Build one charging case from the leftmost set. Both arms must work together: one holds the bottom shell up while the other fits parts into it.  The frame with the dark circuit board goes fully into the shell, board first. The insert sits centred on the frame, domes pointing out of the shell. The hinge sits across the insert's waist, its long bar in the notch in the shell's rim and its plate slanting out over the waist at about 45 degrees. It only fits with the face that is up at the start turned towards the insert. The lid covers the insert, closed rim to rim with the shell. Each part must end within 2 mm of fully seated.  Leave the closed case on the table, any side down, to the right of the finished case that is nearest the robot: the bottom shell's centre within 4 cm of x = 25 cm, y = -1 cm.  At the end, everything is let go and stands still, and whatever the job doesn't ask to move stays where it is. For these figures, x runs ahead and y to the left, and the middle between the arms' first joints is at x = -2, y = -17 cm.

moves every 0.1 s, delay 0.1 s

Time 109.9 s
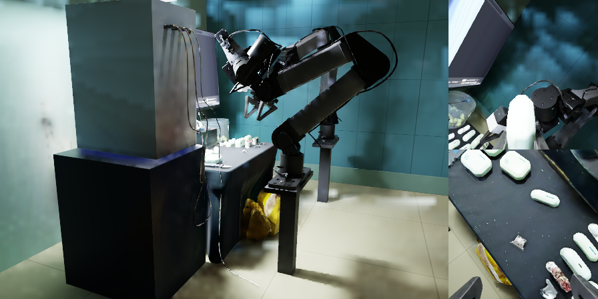C512 R526542562452584475449497586080 L514492526496479598579440490020

R502518507517477491500 L492501499501497498490
R503519508516477490500 L492501499501497498490
R503519509516477489500 L493501499501497498490
R503518508515476488500 L493500499501497498490
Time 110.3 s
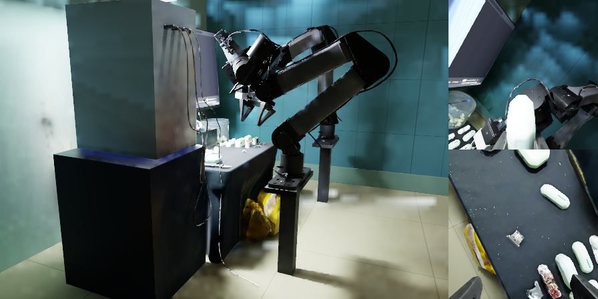C512 R525546561461590478433489574080 L514492526496479598579439490020

R504518508514476487500 L493500499501497498490
R505518509513475487500 L493500499501497498490
R507519510513475486500 L493500499501497498490
R508519510512475485500 L493500499501497498490
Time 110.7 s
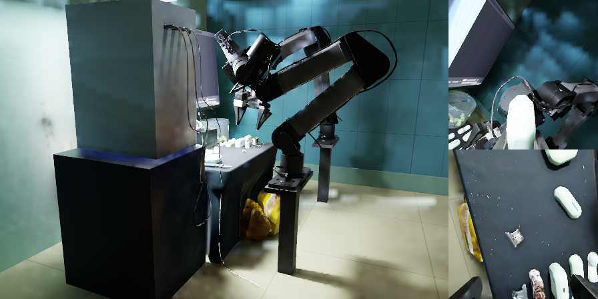C512 R522549560472594482417486554080 L514492526496479598579439490020

R508519510511475485500 L494500499501497499490
R509519510510475484500 L495500499
R510519511510475483500 L496500499
R512521509511479485500 L497500499
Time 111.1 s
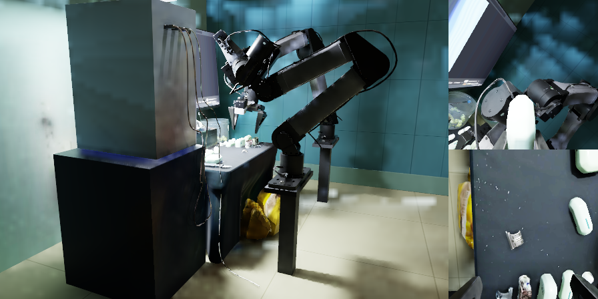C512 R520553558485598487405489528080 L513492526494478597578438491020

R514523507512482486500 L498500500
R516524507511488488500
R514522507510492490500
R514520507509495491500
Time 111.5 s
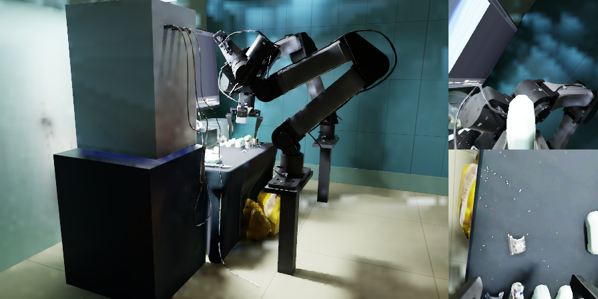C512 R520558558492599492401493515080 L513492526494478597578438491020

R511514508508497492500
R508512508506498494500
R507510508505499495500
R506511507505499496500
